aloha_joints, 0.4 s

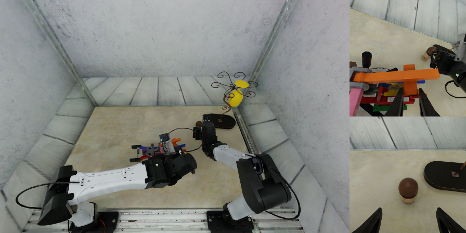R joints 16 92 43 18 14 9, 436 -223 125, 87 0 -49, -1 -100 -1, 76. L joints -72 100 79 -31 -54 -69, 259 -58 218, 88 -10 -46, 8 -93 36, 18. Camera -55 -55 792, 66 -1 -75, -1 -100 0
[-1.254, 1.744, 1.386, -0.542, -0.938, -1.210, 0.18, 0.271, 1.606, 0.758, 0.321, 0.236, 0.150, 0.78]

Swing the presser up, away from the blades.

[-1.228, 1.567, 1.144, -0.170, -0.874, -1.307, 0.17, 0.271, 1.606, 0.758, 0.321, 0.236, 0.150, 0.78]
